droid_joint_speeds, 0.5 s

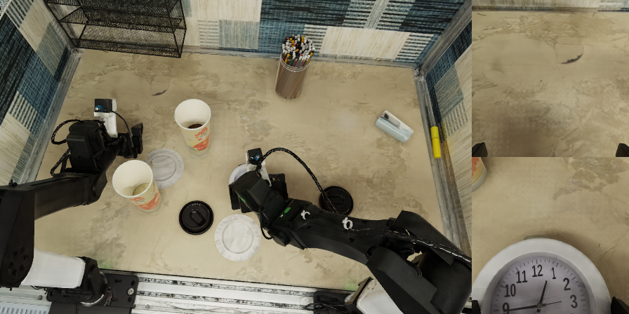R joints 53 93 39 4 24 27, 279 -48 55, 67 22 -71, 30 -95 -2, 93. L joints 1 88 27 33 2 1, 396 306 93, 88 -2 -47, -2 -100 1, 93. Camera -19 -21 834, 43 3 -90, 8 -100 1

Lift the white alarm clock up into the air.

[-0.01, 0.03, 0.01, 0.05, 0.00, -0.01, 0.00, 0.00, 0.00, 0.00, 0.00, 0.00, 0.00, 0.00]
